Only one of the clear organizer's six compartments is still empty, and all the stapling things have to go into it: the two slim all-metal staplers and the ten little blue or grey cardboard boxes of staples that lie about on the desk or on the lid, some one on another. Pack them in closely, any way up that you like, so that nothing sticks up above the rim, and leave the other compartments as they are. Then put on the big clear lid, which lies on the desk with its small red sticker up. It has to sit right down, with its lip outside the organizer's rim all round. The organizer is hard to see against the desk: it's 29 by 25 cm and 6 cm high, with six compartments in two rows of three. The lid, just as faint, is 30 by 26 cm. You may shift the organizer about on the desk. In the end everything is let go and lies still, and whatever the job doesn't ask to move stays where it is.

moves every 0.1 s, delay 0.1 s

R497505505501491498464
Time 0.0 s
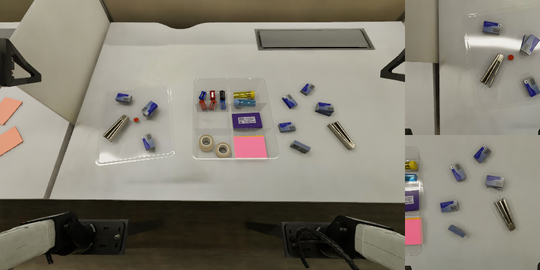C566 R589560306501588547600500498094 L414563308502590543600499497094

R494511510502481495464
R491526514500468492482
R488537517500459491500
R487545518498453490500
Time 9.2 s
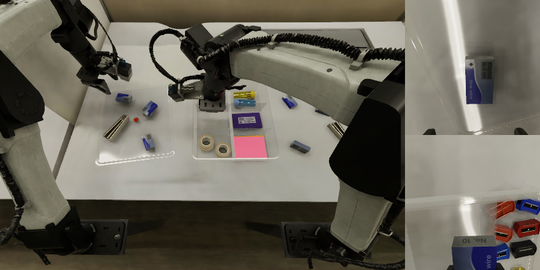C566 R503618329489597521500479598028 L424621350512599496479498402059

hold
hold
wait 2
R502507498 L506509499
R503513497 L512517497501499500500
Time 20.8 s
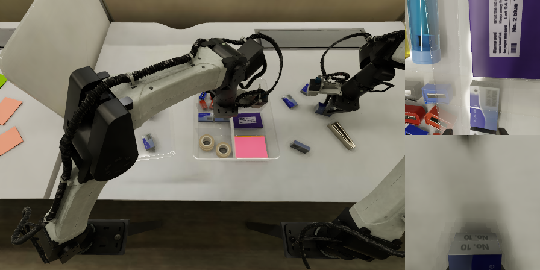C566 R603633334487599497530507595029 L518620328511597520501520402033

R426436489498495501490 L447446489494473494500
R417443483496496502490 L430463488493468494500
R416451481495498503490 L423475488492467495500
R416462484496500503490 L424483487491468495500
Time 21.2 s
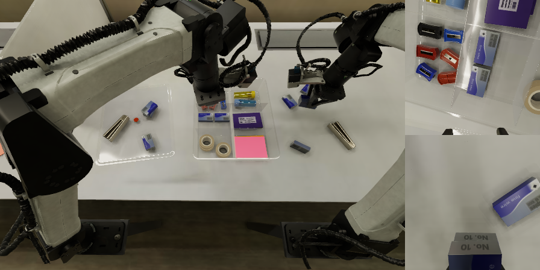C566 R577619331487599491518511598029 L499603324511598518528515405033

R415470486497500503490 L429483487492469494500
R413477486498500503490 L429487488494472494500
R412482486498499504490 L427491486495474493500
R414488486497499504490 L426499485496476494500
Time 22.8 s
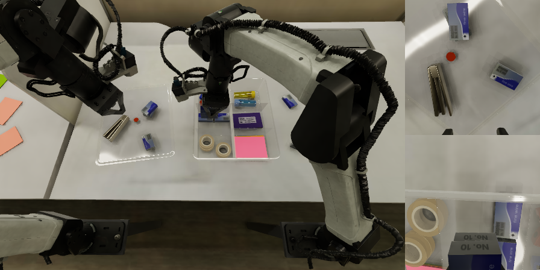C566 R505618322487598482499518598029 L445599315512598513579498438033

R497498499 L499501502
R497498500
R498500500
hold
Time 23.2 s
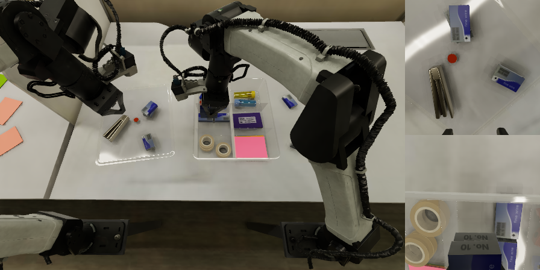C566 R504617322486597481500519598029 L445600315513598515578499438033

hold
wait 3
R501506500499500499490
R502513499498499498490
R501523497497499498490
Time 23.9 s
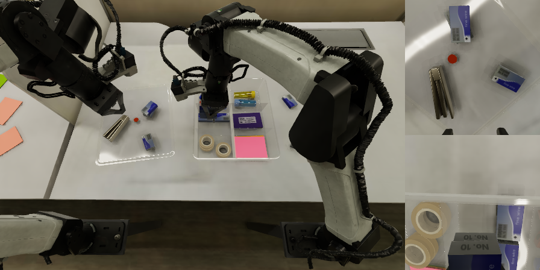C566 R504618321487597480500521598029 L445600315513598515578499438033

R499530495497499497490
R495538496
R489544499
R489537500
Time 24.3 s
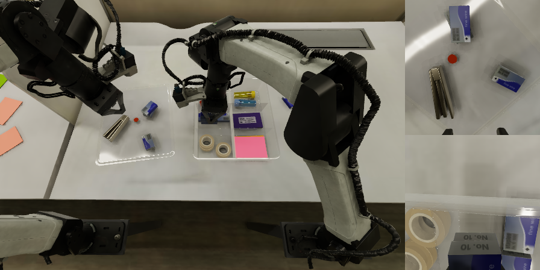C566 R504627319490596475501525597029 L445600315513598515578499438033

R491528501
R494515503503499501490
R495508504503499502490
R496506503
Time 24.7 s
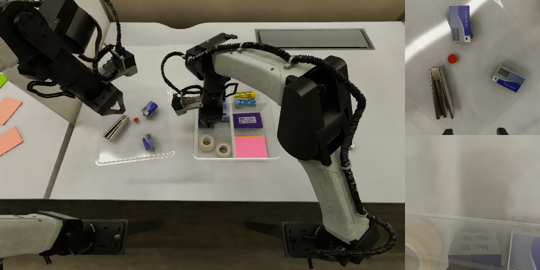C566 R503633319490596475500525597029 L445600315513598515578499438033

R497506502
R497506501
R498506501
R498505500
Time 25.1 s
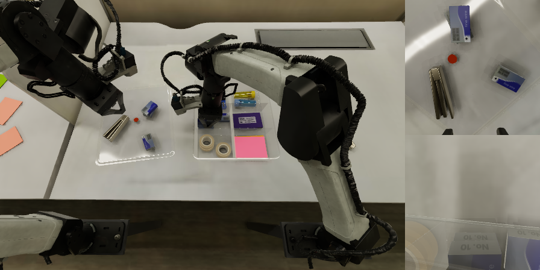C566 R502633320489597476500524597029 L445600315513598515578499438033

R499503500
hold
hold
hold
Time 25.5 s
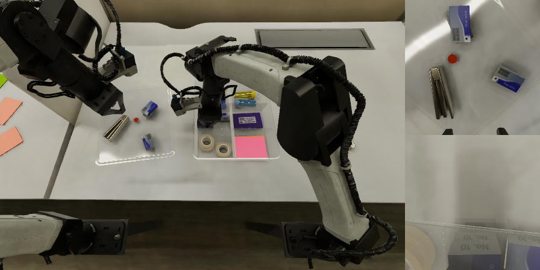C566 R502634319489597476500524597029 L445600315513598515578499438033

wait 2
R500499500500500499514
R501499499500500499505
R501491499
R502482498499500499495
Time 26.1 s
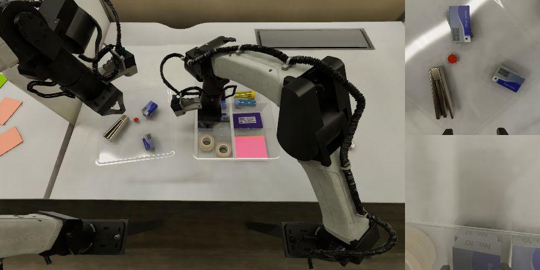C566 R502634319489597476499524597034 L445600315513598515578499438033

R502472498
R502464498
R502453499503502502500
R504445498506504504500
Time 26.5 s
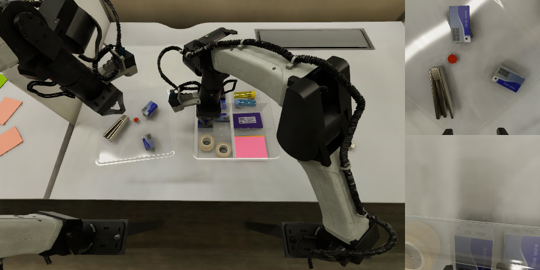C566 R501628321488597478499522598033 L445600315513598515578499438033

R523442505508514504525
R542437514511523504525
R563450522511530502513
R578467534510535499500
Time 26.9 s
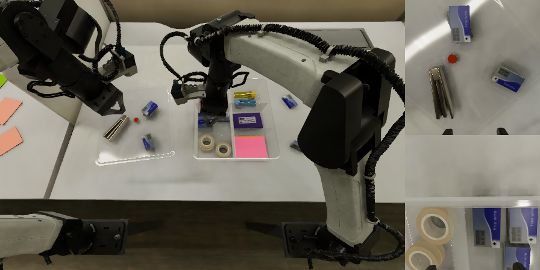C566 R509615320483597484511518598058 L445600315513598515578499438033

R585483536508536496500
R583489534507535495500
R581488530508534495500
R580483530509534495500
